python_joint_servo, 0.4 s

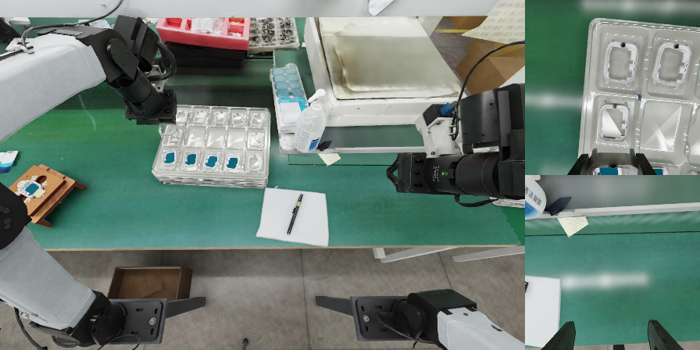R joints 5 61 56 -56 4 6, 260 -297 184, 48 -2 -88, -4 -100 0, 58. L joints -11 113 99 -59 -5 -13, 440 237 141, 31 3 -95, 5 -100 -2, 36. Camera 57 -4 565, 47 -1 -88, -1 -100 0
right.servo_j([0.091, 1.073, 0.972, -0.970, 0.065, 0.113])
right.gripper.move(0.058)
left.servo_j([-0.197, 1.970, 1.723, -1.026, -0.092, -0.229])
left.gripper.move(0.036)

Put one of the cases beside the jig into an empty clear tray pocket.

left.servo_j([-0.264, 2.013, 1.758, -1.051, -0.087, -0.237])
left.gripper.move(0.031)
